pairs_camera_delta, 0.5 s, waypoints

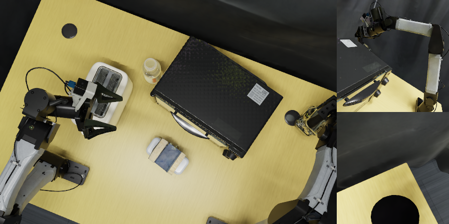R 560 -17 1077, 47 -39 79, 70 71 -7, 63. L -139 3 855, 99 12 0, -10 82 -56, 91. Camera 1216, 0 -9 -100

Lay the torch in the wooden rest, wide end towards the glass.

R: position x=+3 y=-2 z=+3 rotation rx=+0.0 ry=+0.0 rz=+0.1 grip=+1 | L: position x=+0 y=+0 z=+0 grip=+1
